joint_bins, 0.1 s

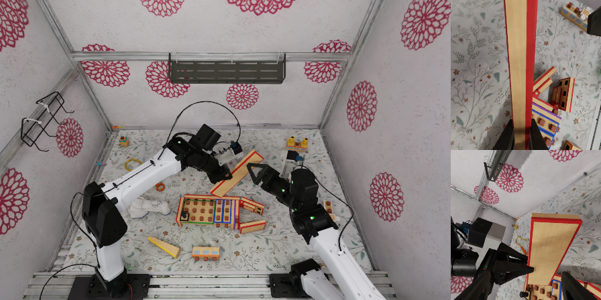R joints 16 48 39 -5 -19 51, 288 -161 274, 78 58 -23, 18 -57 -80, 77. L joints -42 111 105 -53 20 15, 313 -67 207, 13 -58 -80, -90 -40 14, 16. Camera -130 -65 890, 63 1 -77, 0 -100 -1

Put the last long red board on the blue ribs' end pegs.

128 126 130 124 128 128 215 128 123 123 127 127 129 0
